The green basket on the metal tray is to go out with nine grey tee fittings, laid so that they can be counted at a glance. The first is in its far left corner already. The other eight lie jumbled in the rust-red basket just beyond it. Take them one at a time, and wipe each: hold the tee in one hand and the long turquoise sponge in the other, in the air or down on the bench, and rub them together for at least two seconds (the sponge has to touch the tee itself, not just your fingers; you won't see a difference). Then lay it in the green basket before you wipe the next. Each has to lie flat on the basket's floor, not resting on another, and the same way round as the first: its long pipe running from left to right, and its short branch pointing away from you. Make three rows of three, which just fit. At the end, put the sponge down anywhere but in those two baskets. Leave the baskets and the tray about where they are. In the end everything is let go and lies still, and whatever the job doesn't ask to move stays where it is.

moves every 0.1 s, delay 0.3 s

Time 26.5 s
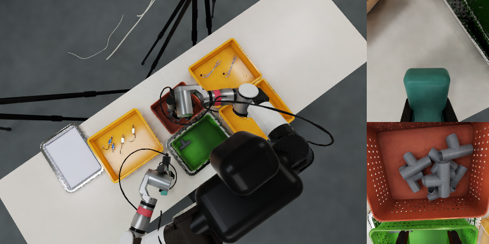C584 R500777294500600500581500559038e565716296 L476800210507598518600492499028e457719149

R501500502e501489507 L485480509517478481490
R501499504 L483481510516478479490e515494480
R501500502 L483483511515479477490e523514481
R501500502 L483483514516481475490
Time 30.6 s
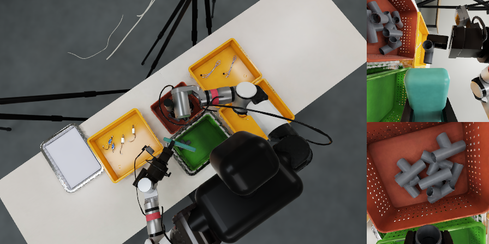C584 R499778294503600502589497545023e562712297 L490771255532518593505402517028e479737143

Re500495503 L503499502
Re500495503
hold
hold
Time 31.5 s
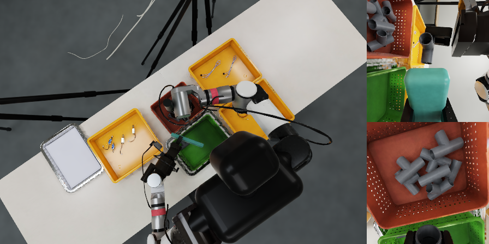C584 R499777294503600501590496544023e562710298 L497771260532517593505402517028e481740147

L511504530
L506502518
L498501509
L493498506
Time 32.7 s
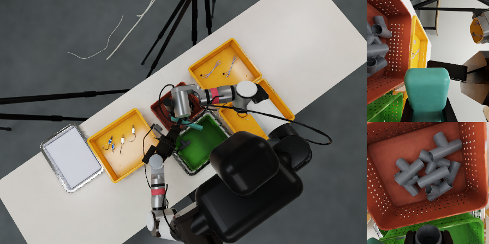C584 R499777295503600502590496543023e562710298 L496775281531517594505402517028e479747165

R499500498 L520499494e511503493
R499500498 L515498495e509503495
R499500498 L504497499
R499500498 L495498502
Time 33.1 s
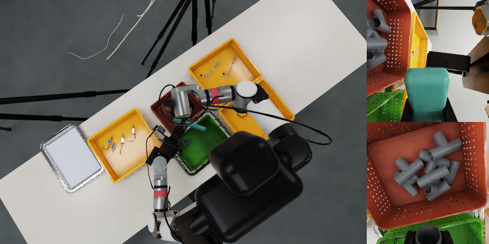C584 R500777294504600502590496544023e562710298 L501775280530517594505402517028e480747163

R499500498 L485499505
R499500498 L478499508
R499500498 L480499507
R499500498 L485499505
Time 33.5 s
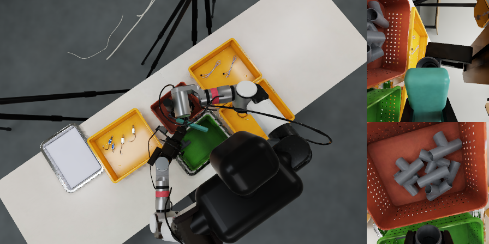C584 R500777294504600502590496544023e562710298 L502775279531517593505402517028e482747163

R499500498 L496500501
R499500498 L505501498
R499500498 L514501495
R499500498 L521500493
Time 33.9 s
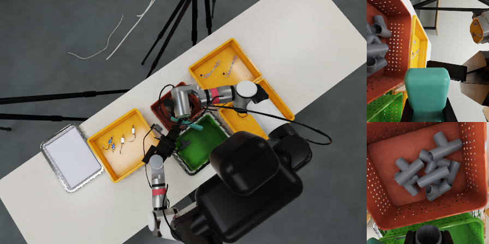C584 R500777294504600502590496543023e562710298 L496775281531517594505402517028e480747165

L519499494
L515498495
L505497499
L497497502
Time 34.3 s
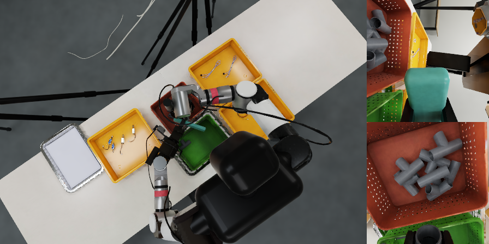C584 R500777294504600502590496544023e562710298 L501775280530517594505402517028e481747163

L487498505
L479498508
L480499507
L485500505
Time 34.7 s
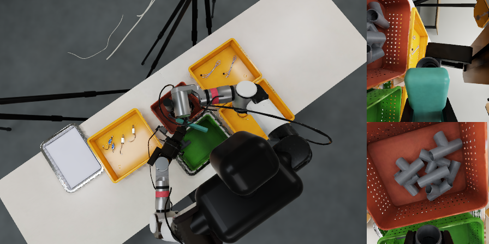C584 R499777294504600502590496543023e562710298 L502775279531517593505402517028e481747163

L492500503
L496499502
L498498501
L498498501
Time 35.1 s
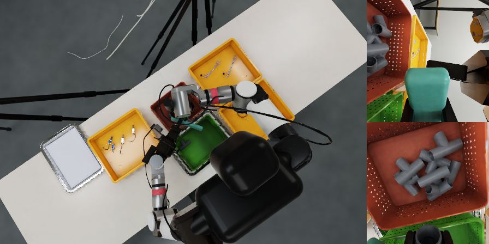C584 R499777294504600502590496543023e562710298 L496775281531517593505402517028e480747165

L498498501
L499498501
L499499501
L499499501
L496497493
L494496486
R504501493501504501490 L487494468
R508502486501509501490 L482492455
R514506471500521500490 L473494451
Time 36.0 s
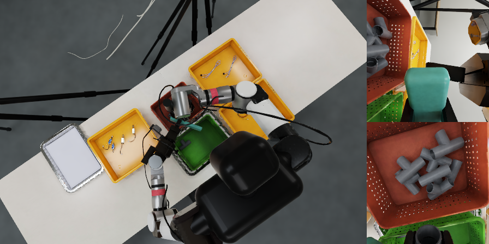C584 R499777293503600501590497544023e562711298 L495774280531517594505401516028e479746163

R519507459500532500490e511512500 L468495452500501500490
R521508451499537501490e510514498 L461497455
R521509453499540501490 L456498459
R522509453499541500490 L454499462
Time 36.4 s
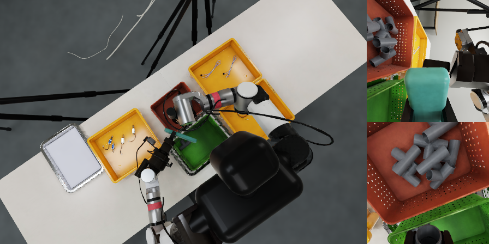C584 R503778283502600500598498520023e565714297 L487771263532516593505401516028e479741151

R521509450498540500490 L453499463e493491494
R520509451498537500490 L454500465e491493499
R521509450498534500490e500517485 L455499467
R516506463499523500490e497506492 L467498477
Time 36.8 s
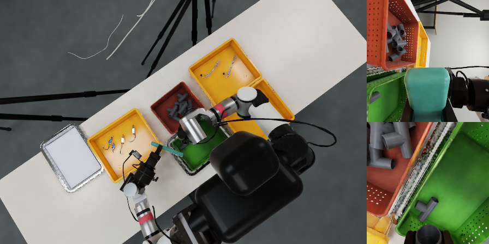C584 R511781262500600497591499459023e568722294 L470770246532516593505401516028e476736144

R510504478500511500490 L478498486500500501490
R504502492501505500490 L491499494
R502502498e498498501 L496499498
R501501502e498496503
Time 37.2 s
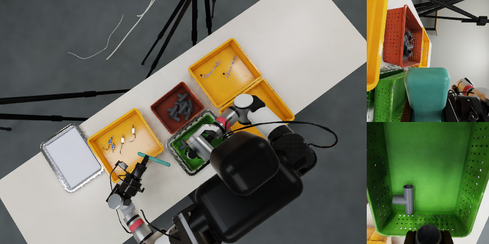C584 R518783245498600495566497425023e568729288 L455770234532517593505401516028e473733144

R501501503
R501502504
R501501503
R501501503
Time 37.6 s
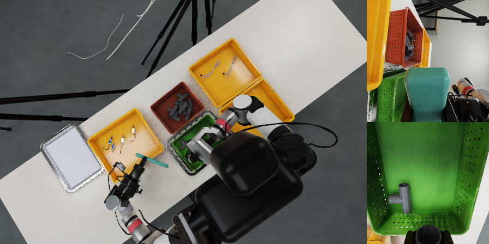C584 R518784242498600495564498423023e567729288 L453770233532517593505401516028e472732144

R501501503
R501501503
R501501503
R501501503
R500501502
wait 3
R499509499502500500506
R498519498503500501500
R498525495503500501500
R498528495504500501500e493499495
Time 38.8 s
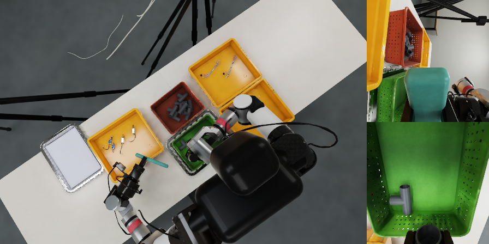C584 R518784243498600496564498423023e567729288 L453770233532517593505401516028e472732144

R497529495504500501500e491499494
R496529497505500501500
R498529497
R500529497
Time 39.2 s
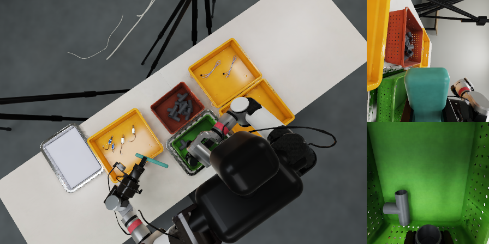C584 R518795242497600502563503423023e566730285 L453770233532517593505401516028e472732144

R501530499
R501530498
R501522498
R501513498
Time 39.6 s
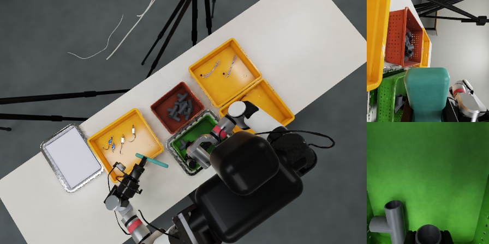C584 R516807242496600505563507423023e566733282 L453770233532517593505401516028e472732144

R500507498
R500504499
R500502498
R500501498
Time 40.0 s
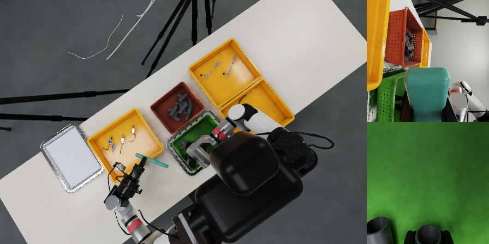C584 R517815242496600505563507422023e566735279 L453770233532517593505401516028e472732144

hold
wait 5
R500500500500500500514
R500500500500500500507
hold
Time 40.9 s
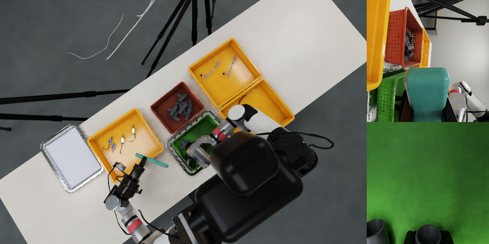C584 R517816241496600505563506423023e567735279 L453770233532517593505401516028e472732144

hold
hold
hold
hold
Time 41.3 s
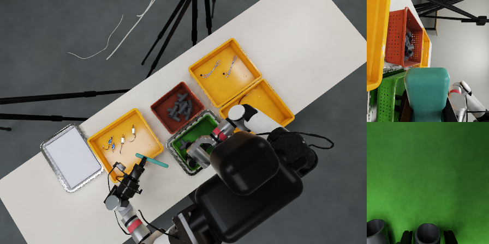C584 R517816241496600505563506423030e567735279 L453770233532517593505401516028e472732144

R500491500
R500482500
R498462503500498501500
R497447505500496501500
R487448521499494503507
R479456536499493504507
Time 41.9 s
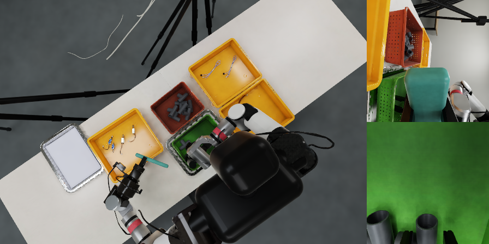C584 R517810241496600505564506423030e566733281 L453770233532517593505401516028e472732144

R472473550499493504500
R468487553498491504500
R468495559499492504500e508490513
R468497558499492504500e505494507
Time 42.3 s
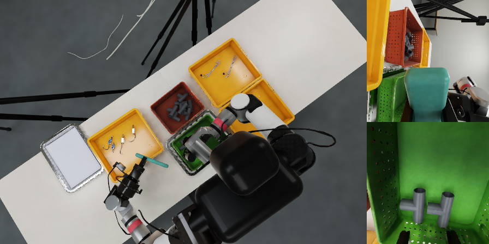C584 R511792250492600502571507430036e565725290 L453770233532517593505401516028e472732144

R469500555499493504500
R469500556499493504500
R470508551499493504500
R470516546500495504500
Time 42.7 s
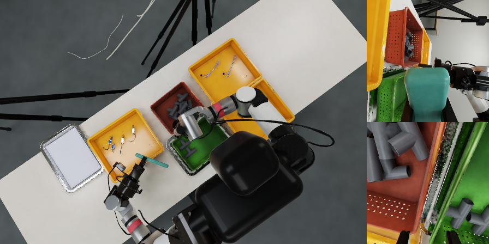C584 R497790273486599498581511442036e567720295 L453770233532517593505401516028e472732144

R482520523499497502500
R492519506
R497511497
R500503498
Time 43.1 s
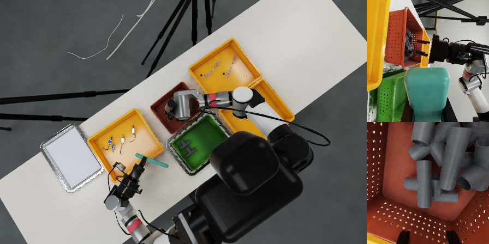C584 R486795292481598496586515451036e562717293 L453770233532517593505401516028e472732144

hold
hold
R499508500500499501500
R498516500499499501500
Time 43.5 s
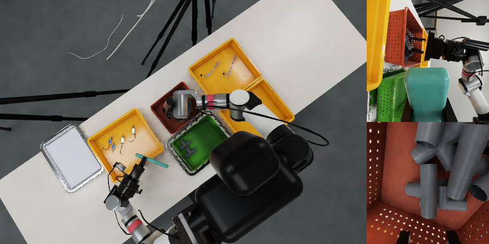C584 R484799293481598495586515451036e559719290 L453770233532517593505401516028e472732144

R498523499
R496524498499501501500
R497518498
R499512499
R499505499499500500464
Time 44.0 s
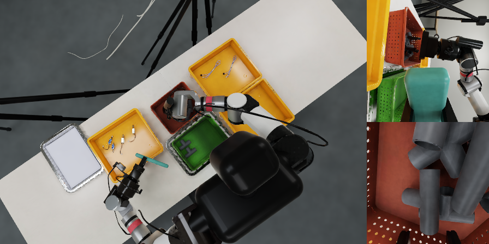C584 R483805293479598495586516452036e557720287 L453770233532517593505401516028e472732144

R499501499499500500464
R499499500500500500478
R499499500500500500478
R499499500500500500479
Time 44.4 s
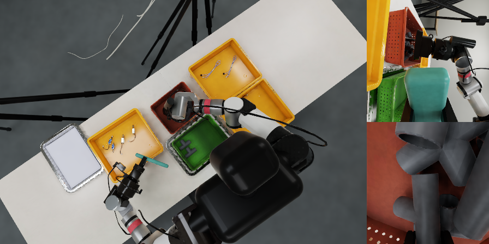C584 R483810293479598494586515451023e555722283 L453770233532517593505401516028e472732144

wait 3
R499493500
R500488500
R504475502501497500490
R509466503502494500490
R511469504506475500490
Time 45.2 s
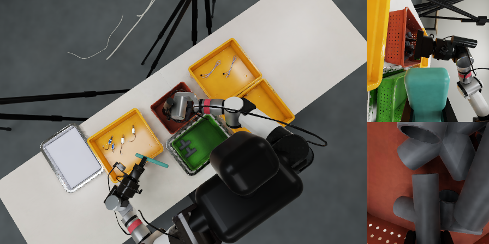C584 R482808292479598493586515451023e555721285 L453770233532517593505401516028e472732144

R512476504510458498490
R512480502510455497490
R511481502509454498490
R512483503508454497490 L506501507500501500490
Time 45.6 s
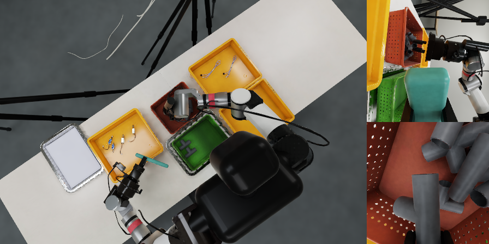C584 R486797292481598494596517477023e561717293 L453770233532517593505401516028e472732144

R511484503508454497490 L511502513500502501490
R511484502507453497490e502493505 L524505527501505503490
R512484502506454496490e502494504 L533508538501507504490
R511484502504455496490 L540508544502508504490
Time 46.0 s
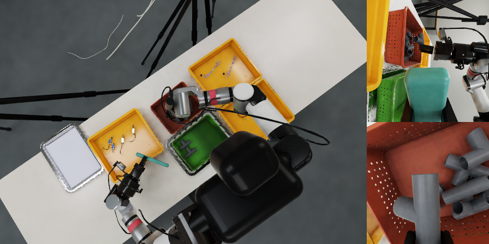C584 R490789293488599496587512547023e561711297 L454770234533517593506401516028e472733145

R511482502504454496490 L540508546503509505490
R512483503503460497490 L540507545503509505490
R511485502502467497490 L538506544503508504490
R509489503501479497490 L528505531502505502490e508514526
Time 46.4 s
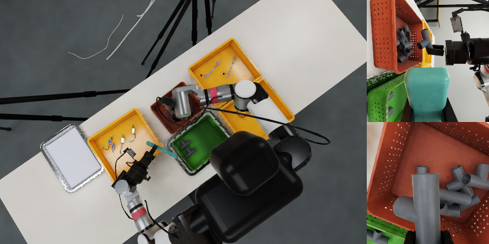C584 R495783293495600498534503594023e562708299 L467774250541518590514402513028e472738152

R506492501501488499490 L518503520502502501490e508510517
R504496502501494500490e503502501 L507501510
R502499501e501504499 L503500504
L501501500
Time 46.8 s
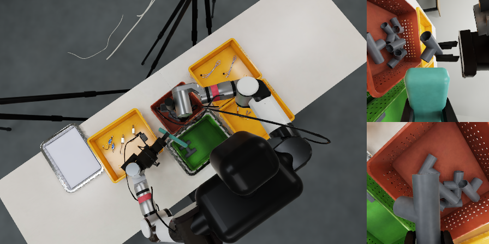C584 R498777293499600500493500600023e562703301 L480776265548517586520402508028e473743163

hold
hold
hold
L513505513501498503490
